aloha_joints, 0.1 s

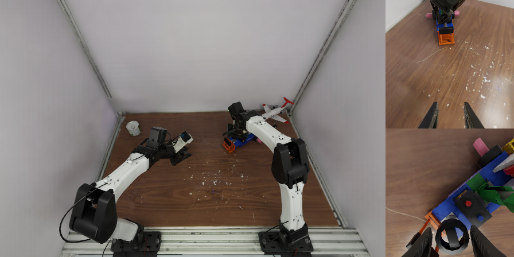R joints 19 122 106 -52 9 24, 480 -160 100, 37 -3 -93, -10 -99 -1, 53. L joints -20 83 57 -21 34 31, 332 92 169, 35 -71 -61, -90 -44 0, 33. Camera -110 37 879, 64 3 -77, 1 -100 -4
[-0.342, 1.446, 0.998, -0.365, 0.590, 0.544, 0.36, 0.340, 2.133, 1.849, -0.911, 0.161, 0.410, 0.57]

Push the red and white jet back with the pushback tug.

[-0.342, 1.446, 0.998, -0.365, 0.590, 0.544, 0.36, 0.339, 2.143, 1.865, -0.930, 0.159, 0.411, 0.57]
